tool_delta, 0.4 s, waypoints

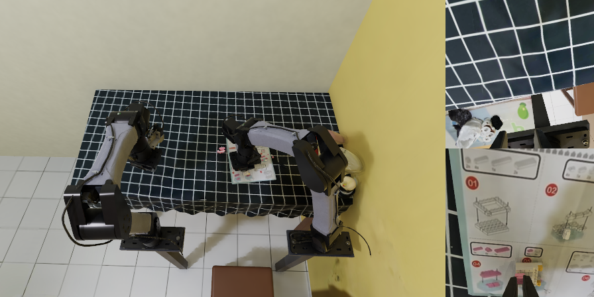R 74 850 432, 1 100 0, 97 -1 22, 6. L -251 742 382, 0 100 -1, 96 0 -28, 25. Camera 879, -1 85 52, 100 1 0

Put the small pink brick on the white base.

R499501504500500500498 L500501500500500499501
